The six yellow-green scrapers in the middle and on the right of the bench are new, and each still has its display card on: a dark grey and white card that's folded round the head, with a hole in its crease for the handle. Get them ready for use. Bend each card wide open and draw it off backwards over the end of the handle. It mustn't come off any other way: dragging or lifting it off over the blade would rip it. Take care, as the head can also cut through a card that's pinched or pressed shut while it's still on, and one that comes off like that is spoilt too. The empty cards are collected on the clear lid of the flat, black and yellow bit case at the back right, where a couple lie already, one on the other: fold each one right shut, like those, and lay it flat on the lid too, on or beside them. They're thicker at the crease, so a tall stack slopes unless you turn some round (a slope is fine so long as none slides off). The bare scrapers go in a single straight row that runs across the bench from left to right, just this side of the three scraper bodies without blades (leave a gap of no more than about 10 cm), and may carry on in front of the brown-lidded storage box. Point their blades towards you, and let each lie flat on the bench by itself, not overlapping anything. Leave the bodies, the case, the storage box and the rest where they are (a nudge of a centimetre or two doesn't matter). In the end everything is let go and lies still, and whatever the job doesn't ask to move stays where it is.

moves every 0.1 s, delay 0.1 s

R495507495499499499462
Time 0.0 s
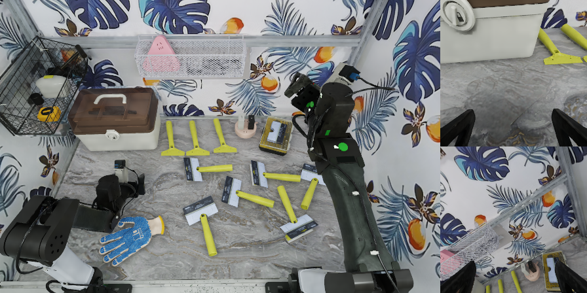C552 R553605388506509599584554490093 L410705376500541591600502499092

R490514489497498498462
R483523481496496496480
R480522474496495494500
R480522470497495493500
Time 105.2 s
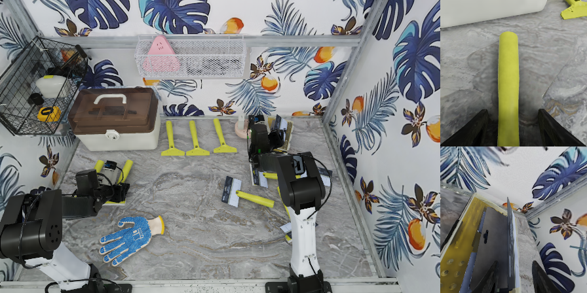C552 R555697424557529577567430476043 L398717373515566573598499481065

R500488502498500507500 L496499496498498501512
R497487507498500513500 L495494495498497502505
R493487514500501521500 L495481492498497502500
R490486518502502526500 L495467490498497502500
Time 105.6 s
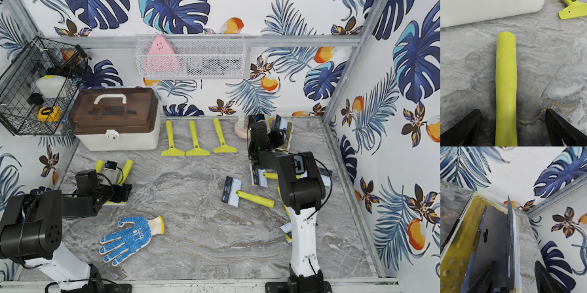C552 R554697426555534576572434477046 L399717371516568572598498480077

R489489518502502529500 L496455489500498502500
R489497515501503529500 L497445492504499503500
R493507508498502523500 L497451498506499503500
R494515503497502522500 L508463494506504502500
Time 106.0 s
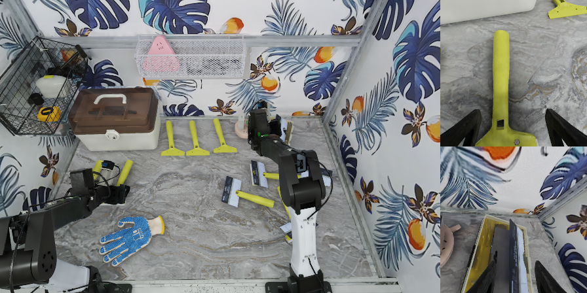C552 R550690432548542577584453473046 L400709366516571569598496481077

R494517501497502522500 L520474488506508502500
R494512503498502521500 L525477487507511502500
R494506505500502521500 L532480484508514501500
R494504505501503521500 L534482484509515501500
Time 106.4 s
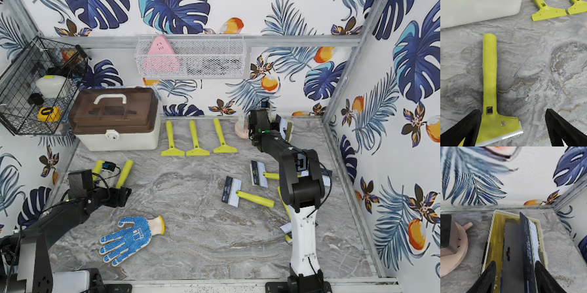C552 R548695432540553575591470472046 L406704359522571567596495473077

R494505504501503521500 L538485483509516500500
R496504503500502517500 L529484490509513501500
R496506503500502516500 L528482491510513500500
R496508502500501516500 L530481490510513500500
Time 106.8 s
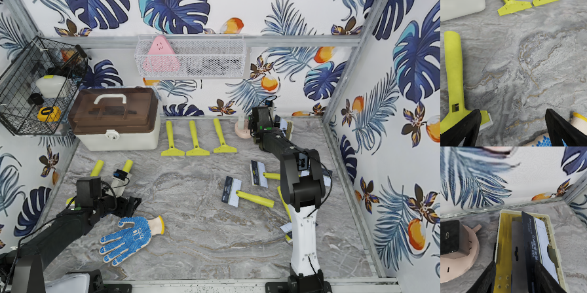C552 R546696433534557575594483470046 L416705353532570563592494461077

R496510503500502517500 L537482485511515500500
R497508502500501514500 L529482491510512500500
R497510502499501511500 L528483491510512499500
R498511501499500508500 L530483490510512499500
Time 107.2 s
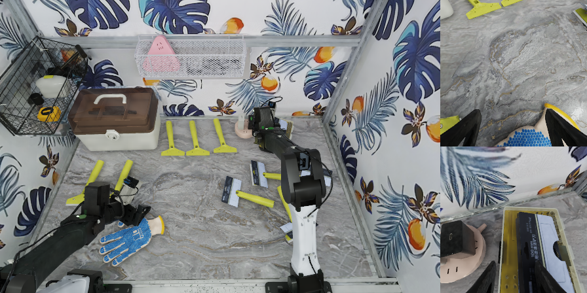C552 R546698433528560574595495468046 L426704346541569559585494448077

R498513501499500506500 L537483485510515498500
R499511501499500505500 L529482491510511498500
R500511501499501504500 L528483493510510497500
R500511500500501504500 L531484491510510497500
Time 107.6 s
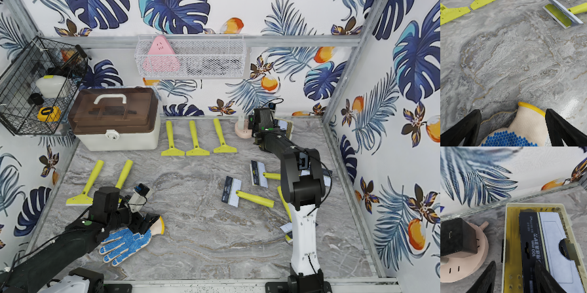C552 R545701433526562574595498468046 L436704340551568553576494435077

R501512500500500503500 L538483487510512496500
R501510500 L529480496511508496500
R501507499 L528479499513507496500
R501504499498500503500 L530481498513508495500
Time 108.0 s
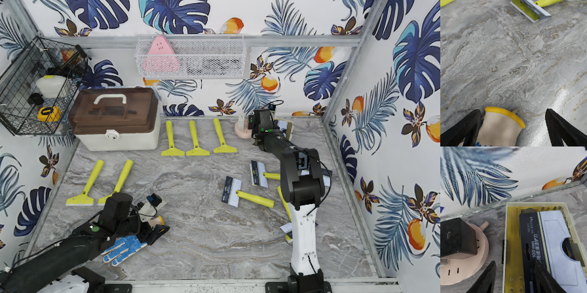C552 R544702434526561575595499468046 L446706332559568543565492424077

R501502498498500502500 L538483492513510495500
R501501499498500502500 L530482499512507495500
R500494498498500502500 L530485500512506494500
R500486497498500502500 L533488500512507493500
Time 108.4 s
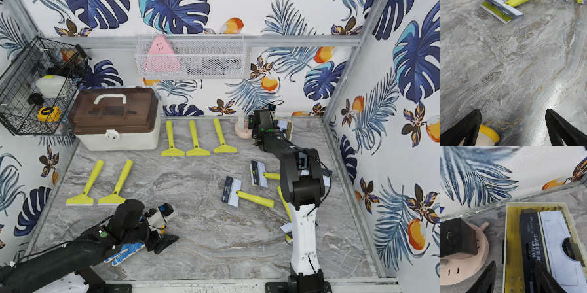C552 R544702434526561575595499468046 L456707325565567536553493416077

R500477496498500502500 L539491495512509493500
R502477497498500503500 L532487501512506492500
R500465491 L529484506512504491500
R497452484501499503500 L529484508513503490500
